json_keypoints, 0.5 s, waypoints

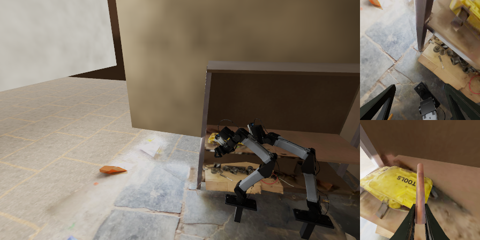R 311 210 536, 84 35 -42, 39 -92 2, 18. L 90 393 496, 32 39 -86, 76 -65 -2, 92. Camera -971 384 1232, 87 25 -42, 28 -96 0
{"right": {"points": [210.5, 168.1, 585.6, 303.6, 227.8, 535.5, 318.6, 193.0, 536.2]}, "left": {"points": [52.3, 345.7, 599.9, 132.9, 356.5, 495.4, 47.6, 429.4, 497.4]}}

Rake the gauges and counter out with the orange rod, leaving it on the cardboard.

{"right": {"points": [204.9, 91.4, 605.6, 296.7, 143.3, 547.4, 305.0, 124.0, 547.1]}, "left": {"points": [51.9, 346.0, 600.0, 132.6, 356.3, 495.5, 48.0, 429.9, 497.5]}}
